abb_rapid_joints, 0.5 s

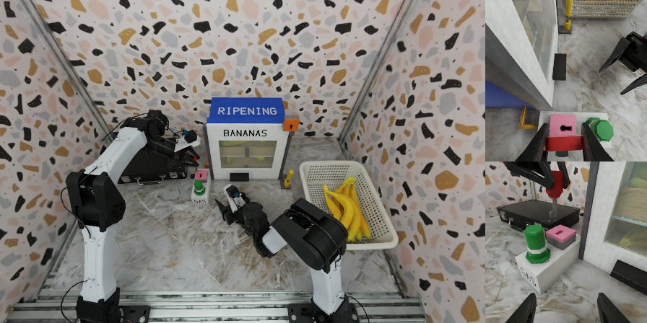R joints 41 114 35 69 2 0, 358 -6 84, 77 61 -18, 63 -78 1, 62. L joints -9 134 129 -73 50 72, 461 100 173, 2 -78 -62, -100 -4 2, 33. Camera -60 -57 795, 64 -2 -77, -1 -100 1
T_ROB_R: MoveAbsJ [40.9,114.5,34.7,68.9,1.8,-0.2], vmax, fine, tool0;
T_ROB_R: g_MoveTo 61.9;
T_ROB_L: MoveAbsJ [-9.2,133.7,128.8,-72.7,49.8,71.9], vmax, fine, tool0;
T_ROB_L: g_MoveTo 33.5;

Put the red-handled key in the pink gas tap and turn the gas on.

T_ROB_L: MoveAbsJ [-9.2,136.3,127.6,-69.4,54.7,73.6], vmax, fine, tool0;
T_ROB_L: g_MoveTo 0.0;
